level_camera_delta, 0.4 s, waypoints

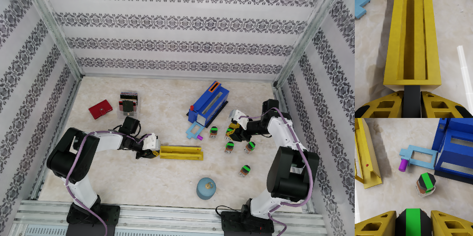R 234 815 452, -68 68 28, 37 -1 93, 30. L -86 924 399, 76 65 -2, -4 3 -100, 12. Camera 954, 1 85 53, 100 -1 0

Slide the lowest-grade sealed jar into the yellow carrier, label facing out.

R453512448501476505470 L499501498497499502488
